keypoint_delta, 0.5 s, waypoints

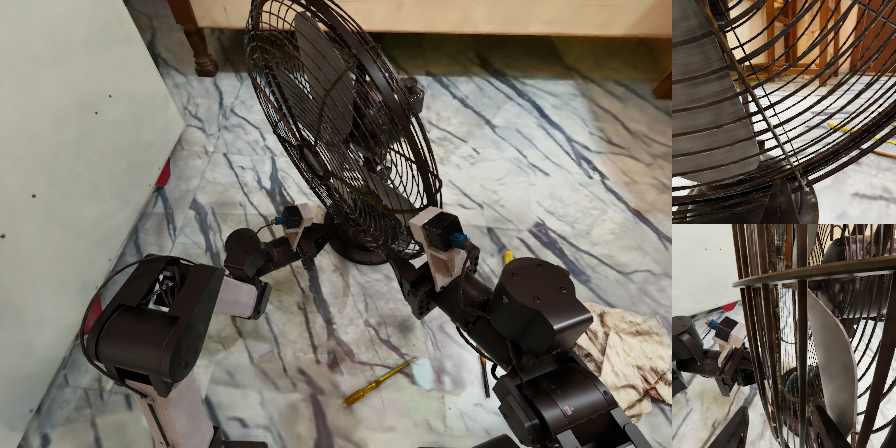R 85 402 219, -55 24 80, 81 -8 58, 44. L -7 554 338, 91 -6 42, 42 1 -91, 0. Camera 715, -1 85 53, 100 2 0

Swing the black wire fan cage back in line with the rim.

R521486448502487504493483500 L509503507499499501499499501
